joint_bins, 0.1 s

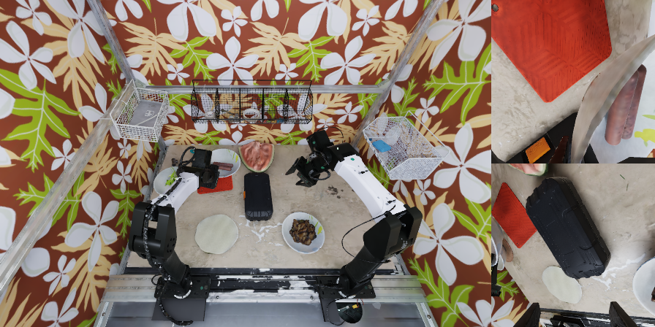R joints 18 98 98 -68 -20 55, 350 -123 239, 22 45 -87, -48 -72 -50, 56. L joints -11 96 70 -28 5 -87, 428 204 145, 55 -20 -81, 78 -23 59, 6. Camera -115 66 904, 63 0 -78, 0 -100 -1

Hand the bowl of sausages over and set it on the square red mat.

128 128 128 128 128 128 158 128 131 124 133 122 120 0
